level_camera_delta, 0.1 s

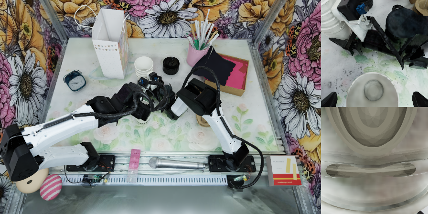R -59 840 604, -60 3 80, 80 0 60, 73. L -63 728 402, 37 73 57, 84 0 -55, 93. Camera 889, 2 89 46, 100 -2 0

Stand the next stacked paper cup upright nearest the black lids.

R500500500500500500497 L486479554496496503501
